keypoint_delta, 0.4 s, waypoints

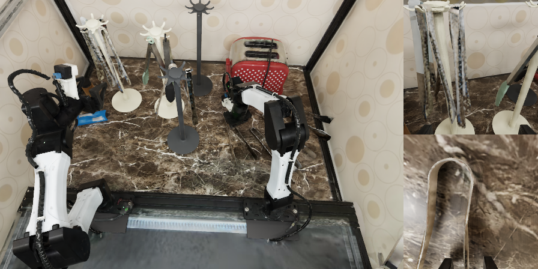R 161 845 512, -1 100 5, 90 -1 44, 26. L -332 540 472, 29 14 95, 96 -1 -29, 73. Camera 862, 2 88 48, 100 -2 0

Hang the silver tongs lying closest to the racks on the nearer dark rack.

R499498501525500510479500486 L501500500494501501503502498
